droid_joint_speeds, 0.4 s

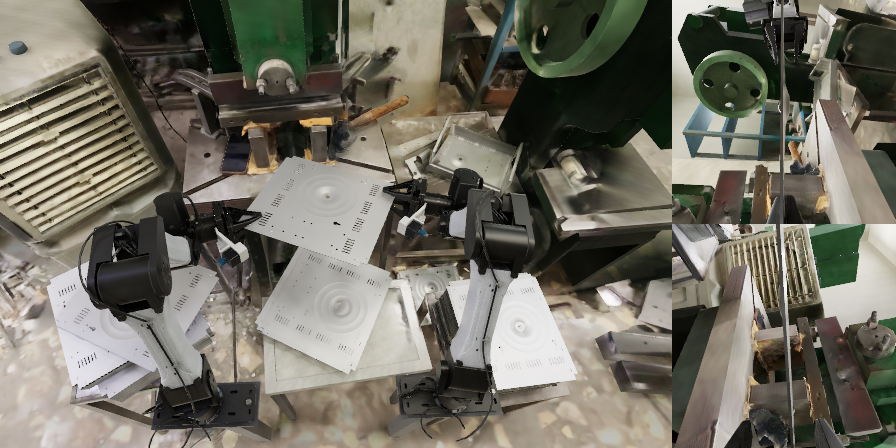R joints -10 126 61 47 -83 -97, 447 -159 120, 29 96 -4, 20 -2 98, 38. L joints 12 112 45 43 82 106, 382 156 140, 31 -95 -5, -13 1 -99, 2. Camera -123 0 880, 54 -3 -84, -4 -100 1

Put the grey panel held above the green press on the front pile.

[0.05, -0.02, 0.02, -0.16, 0.00, -0.12, 0.61, 0.00, 0.01, 0.00, 0.07, 0.03, 0.00, 1.00]
